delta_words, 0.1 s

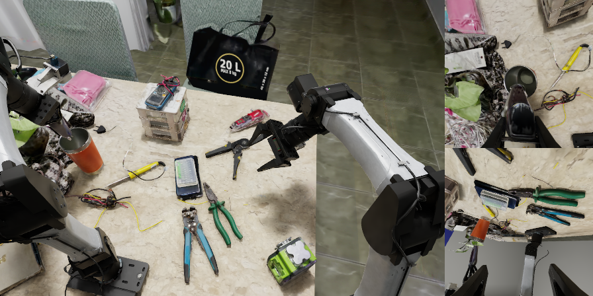R 87 562 397, -69 72 -6, 34 26 -90, 69. L -417 480 463, -4 90 43, 87 25 -43, 33. Camera 778, 0 80 60, 100 0 0

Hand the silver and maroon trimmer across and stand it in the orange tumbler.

R right 0 open 1 L left 1 down 6 away 4 tipnear 1 tipright 1 close 33
